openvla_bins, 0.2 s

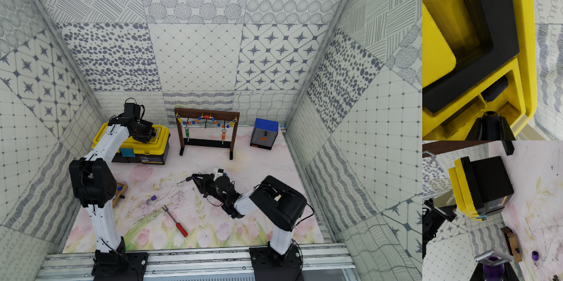R -74 172 841, -77 -35 53, 0 84 55, 16. L -299 -34 928, 21 11 97, 32 -95 4, 16. Camera 876, 2 -64 -77

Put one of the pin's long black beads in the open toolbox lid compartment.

128 128 128 128 128 128 3 127 130 131 128 128 128 5
